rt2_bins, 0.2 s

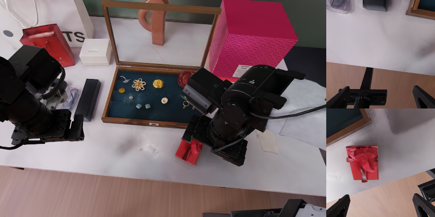R 190 -138 115, 0 1 -100, -50 -86 -1, 94. L 224 238 132, 0 0 -100, 3 -100 0, 94. Camera 55 -1 553, 51 -5 -86, -5 -100 3

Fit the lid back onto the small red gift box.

0 128 129 128 128 128 128 0 128 128 128 128 128 128 1
